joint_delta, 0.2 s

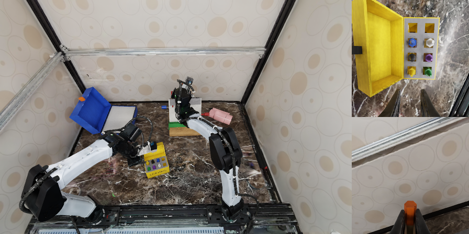R joints 28 118 94 22 34 21, 579 -104 312, 99 -10 -3, -10 -93 -35, 15. L joints -34 82 62 -54 12 37, 226 108 138, 10 -32 -94, -96 -29 -1, 27. Camera -127 -55 897, 64 -1 -77, -1 -100 0

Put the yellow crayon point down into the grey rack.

R506507484550511484485 L490519474549497490499
